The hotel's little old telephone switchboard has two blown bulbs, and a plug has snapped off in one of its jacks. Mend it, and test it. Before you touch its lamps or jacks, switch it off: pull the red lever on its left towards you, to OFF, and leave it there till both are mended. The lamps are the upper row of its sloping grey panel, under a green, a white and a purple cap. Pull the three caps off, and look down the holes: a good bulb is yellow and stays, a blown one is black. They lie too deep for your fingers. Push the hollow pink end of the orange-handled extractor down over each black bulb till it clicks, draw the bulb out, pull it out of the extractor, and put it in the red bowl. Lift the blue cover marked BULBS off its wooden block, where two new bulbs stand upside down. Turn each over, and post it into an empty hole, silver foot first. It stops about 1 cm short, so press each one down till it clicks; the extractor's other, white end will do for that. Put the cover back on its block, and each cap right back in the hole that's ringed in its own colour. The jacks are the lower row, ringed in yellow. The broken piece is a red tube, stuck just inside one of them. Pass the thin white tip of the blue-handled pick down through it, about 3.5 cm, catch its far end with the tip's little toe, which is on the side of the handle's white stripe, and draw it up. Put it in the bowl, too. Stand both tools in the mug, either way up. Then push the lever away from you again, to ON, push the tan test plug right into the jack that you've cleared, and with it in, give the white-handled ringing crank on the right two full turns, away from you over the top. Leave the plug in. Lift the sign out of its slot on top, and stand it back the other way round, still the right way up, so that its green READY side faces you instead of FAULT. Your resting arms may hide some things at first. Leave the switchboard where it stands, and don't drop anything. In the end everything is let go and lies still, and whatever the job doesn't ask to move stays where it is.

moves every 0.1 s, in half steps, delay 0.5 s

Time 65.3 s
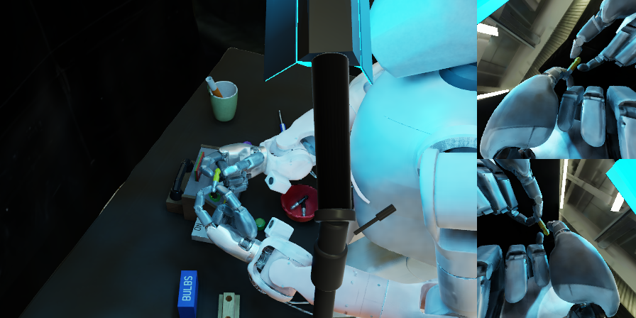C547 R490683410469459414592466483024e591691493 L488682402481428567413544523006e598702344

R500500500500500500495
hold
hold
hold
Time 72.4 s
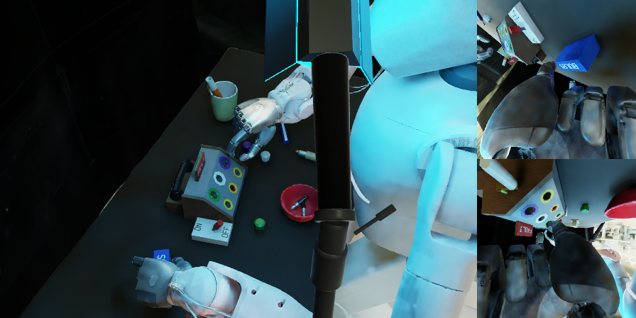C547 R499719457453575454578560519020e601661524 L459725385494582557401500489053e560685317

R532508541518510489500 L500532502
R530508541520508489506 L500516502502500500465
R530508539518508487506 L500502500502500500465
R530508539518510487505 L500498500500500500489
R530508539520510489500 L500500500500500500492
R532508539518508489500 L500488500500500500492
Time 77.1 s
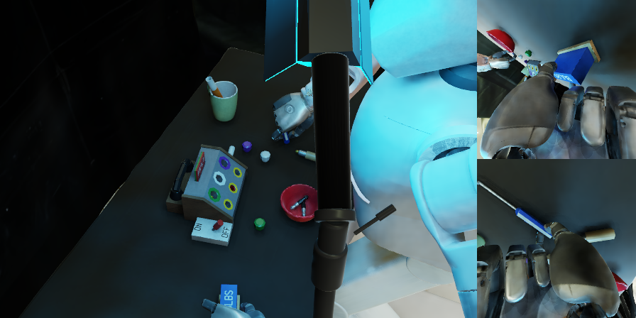C547 R534741500497595532600500510013e617649531 L496728362499583556400499501051e591667298

hold
hold
R491486491477512492490 L501480520505500493500
R483474481453522487490 L500460538510500485500
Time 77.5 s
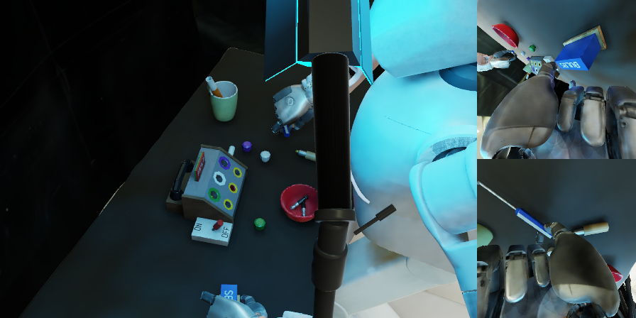C547 R534737500497595532600500510013e618646532 L496723363500583556400499501051e592666298

R478468483447522488490 L499452544510500485496
R478470483448524486490 L499452544510500487500
R478470483449524486490 L499454544510502487500
R479470481449522486490 L501454545510502485500
R479470481449524486490 L501454545508500485500
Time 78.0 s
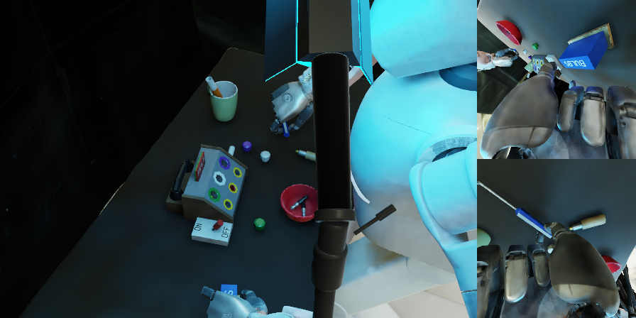C547 R533734498504599514600495501013e618645532 L496718367504580560400505501051e591666298

R479470479448524486490 L501454545508500485500
R481472481448522486490 L501454545510502485494
R481472481449522486490 L499454544510502485494
R481472481449524486490 L499454544510500487500
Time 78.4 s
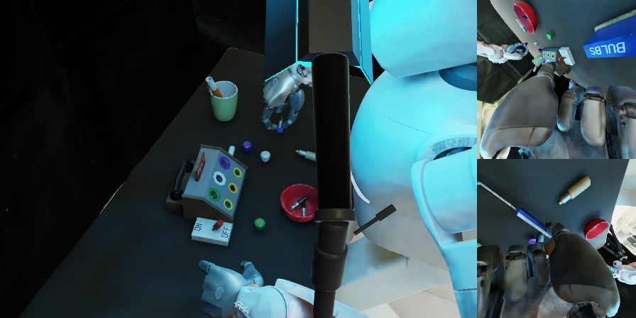C547 R528727494514595472597482487013e618645532 L497708377513574566401516502050e586667298

R479474481448524486490 L501454545510500487500
R478476483448522486490 L501456545510500485496e449464490
R481476481449522486490 L499460546508502485500e442446485
R481476481449524486490 L501468547508502487500
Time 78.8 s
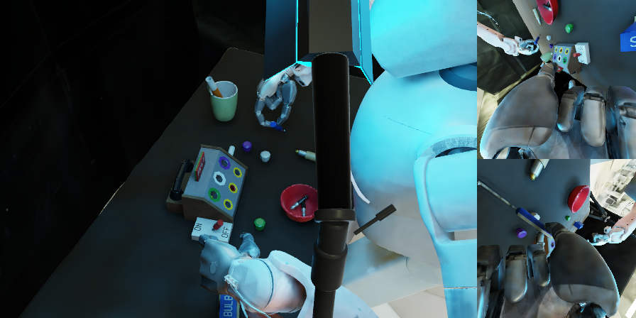C547 R524721490515573434591464481013e615647531 L497698387522567571404528504044e579667298

R480478483448524486490 L499472548510500487500
R480480485448522486490 L500478553513498494500e454452497
R478480483448520486490 L498480552518494503500e466464499
R478480483448520486490 L500488551523490512500
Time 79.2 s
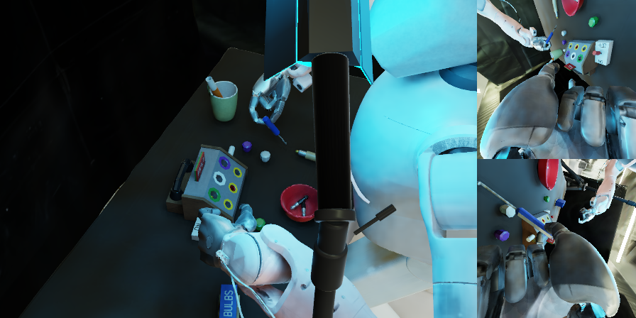C547 R519715485506539408583447482013e613651530 L497688397530558576408539507040e569663298

R480482485448520486490 L502490555527486520500
R480484485447520488490 L503496559529486521500
R478484485447520488490 L503500561530486519500e509570534
R478484485446520486490 L505504563530486519500e511574544
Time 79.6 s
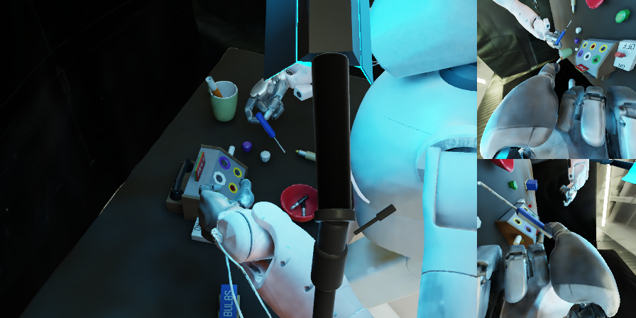C547 R514710481490499400574433494013e612656529 L497684408531548582410542510040e561659298

R480484485446520486490 L503510563529488521500
R480486485448520486490 L503510563530488519500
R478486485448520486490 L503510563530486519500
R478486487448520486490 L503510563530486519500
